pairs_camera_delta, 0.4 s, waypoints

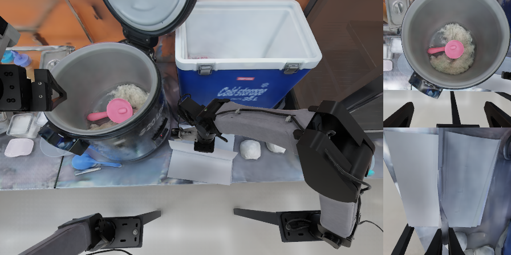R 42 59 657, -4 35 94, 11 -93 35, 9. L -302 -62 338, -4 -6 100, 100 -3 3, 92. Camera 782, 2 -40 -92

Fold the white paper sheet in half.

R: position x=+10 y=-31 z=+84 rotation rx=+6.4 ry=+2.1 rz=-3.1 grip=-9 | L: position x=+0 y=+0 z=+0
